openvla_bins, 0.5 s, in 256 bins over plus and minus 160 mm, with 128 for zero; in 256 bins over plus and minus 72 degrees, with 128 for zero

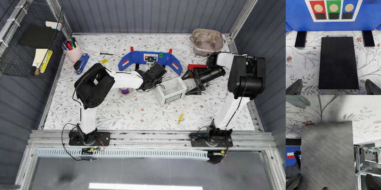R 224 -46 880, -82 41 40, 18 85 -50, 90. L 37 -110 954, 6 -29 96, 100 9 -3, 90. Camera 840, -1 -47 -88

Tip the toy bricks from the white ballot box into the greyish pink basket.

126 129 129 128 128 128 255 128 128 128 128 128 128 255
